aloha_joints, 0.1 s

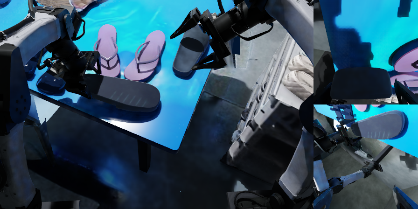R joints 16 110 111 -80 -50 44, 336 -76 266, -10 78 -62, -42 -60 -68, 91. L joints -10 122 98 -67 20 -86, 385 180 73, -8 -33 -94, 97 -24 0, 91. Camera -76 36 729, 50 -6 -86, -6 -100 4
[-0.180, 2.127, 1.702, -1.169, 0.352, -1.499, 0.99, 0.285, 1.918, 1.934, -1.402, -0.878, 0.766, 1.00]

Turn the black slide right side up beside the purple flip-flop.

[-0.180, 2.133, 1.711, -1.175, 0.352, -1.501, 0.95, 0.285, 1.918, 1.934, -1.402, -0.879, 0.766, 1.00]
